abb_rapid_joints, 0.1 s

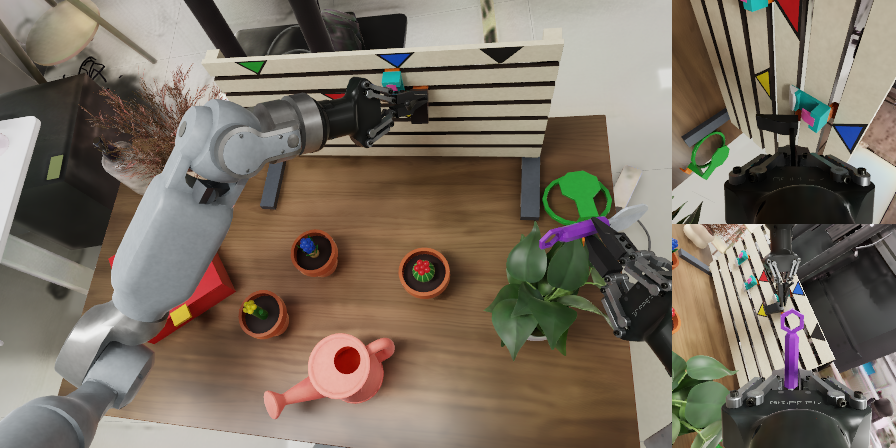R joints 16 -29 -88 133 3 12 7, 384 -304 295, 87 41 -25, 41 -35 84, 16. L joints 33 -73 2 -96 -148 -14 -56, 600 -102 258, 52 -69 -50, 67 -3 74, 7. Camera 162 -186 857, 36 28 -89, 11 -96 -26
T_ROB_R: MoveAbsJ [16.0,-28.8,-87.8,132.8,2.7,11.7,7.3], vmax, fine, tool0;
T_ROB_R: g_MoveTo 16.0;
T_ROB_L: MoveAbsJ [33.4,-72.9,2.4,-96.4,-147.7,-13.8,-55.9], vmax, fine, tool0;
T_ROB_L: g_MoveTo 6.6;

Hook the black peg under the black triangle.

T_ROB_R: g_MoveTo 0.0;
T_ROB_L: MoveAbsJ [28.3,-74.6,1.5,-92.5,-150.9,-18.5,-63.5], vmax, fine, tool0;
T_ROB_L: g_MoveTo 0.0;
